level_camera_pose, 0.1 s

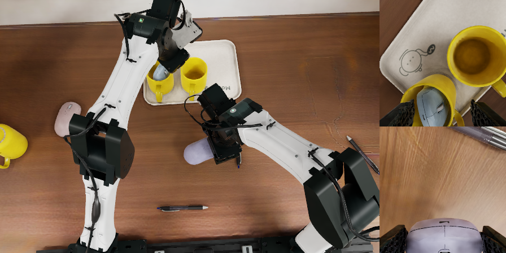R 65 827 253, -17 98 6, 36 11 -93, 60. L -45 733 476, 18 92 36, 66 16 -73, 45. Camera 907, 0 94 35, 100 1 0
R516707313483598506536511407060 L489683369518592536566516427045

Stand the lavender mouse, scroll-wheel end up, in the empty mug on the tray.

R514701319490598516543519412040 L480684364517591538572514433060
